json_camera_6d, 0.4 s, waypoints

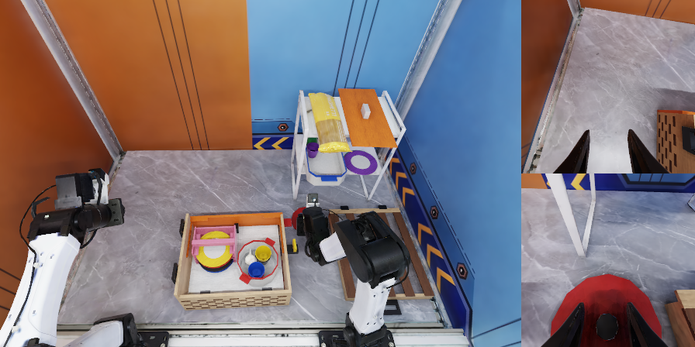R 173 151 1006, 2 -29 96, 100 -1 -3, 45. L -406 105 777, -11 3 99, 98 -15 11, 40. Camera 891, -1 -65 -76
{"right": {"position": [0.173, 0.151, 1.006], "rotation": [-0.022, -0.956, -0.292, 1.000, -0.014, -0.028], "gripper": 0.045}, "left": {"position": [-0.406, 0.105, 0.777], "rotation": [-0.149, -0.989, 0.019, 0.983, -0.146, 0.110], "gripper": 0.040}}

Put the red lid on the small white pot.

{"right": {"position": [0.174, 0.162, 1.007], "rotation": [-0.014, -0.961, -0.276, 1.000, -0.007, -0.028], "gripper": 0.045}, "left": {"position": [-0.406, 0.105, 0.777], "rotation": [-0.149, -0.989, 0.019, 0.983, -0.146, 0.110], "gripper": 0.040}}
